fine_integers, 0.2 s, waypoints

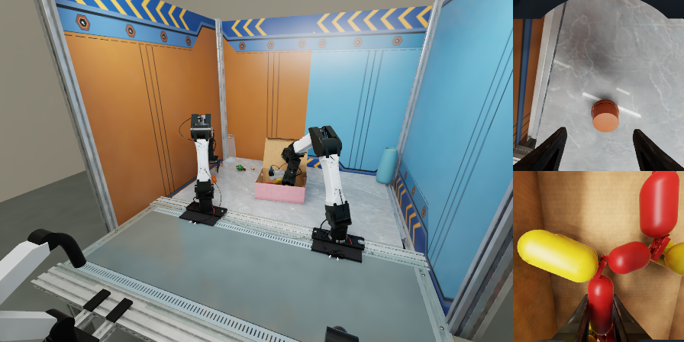R 286 -16 36, 0 23 -97, 99 15 3, 25. L 309 462 65, 5 1 -100, 41 -91 1, 80. Camera -828 -270 634, 86 33 -39, 36 -93 0
28553,-1555,3587,-19365,-22567,-2628,2530,30914,46208,6500,-30688,-6511,-768,8028

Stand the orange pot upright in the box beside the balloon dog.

28747,-1629,2796,-19520,-22496,-2593,0,30385,45578,7300,-30532,-6579,-1252,7973
